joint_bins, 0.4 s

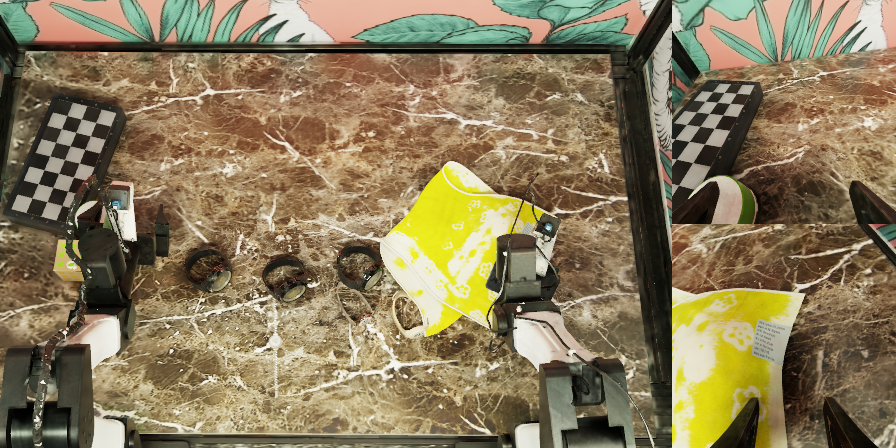R joints 4 82 27 4 21 22, 321 -339 41, 61 -32 -72, -43 -90 3, 47. L joints 1 86 24 38 0 7, 390 312 103, 91 1 -41, -4 -99 -11, 92. Camera -129 -21 1383, 36 0 -93, 0 -100 0

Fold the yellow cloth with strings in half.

128 129 136 104 128 148 129 128 128 128 128 128 128 255
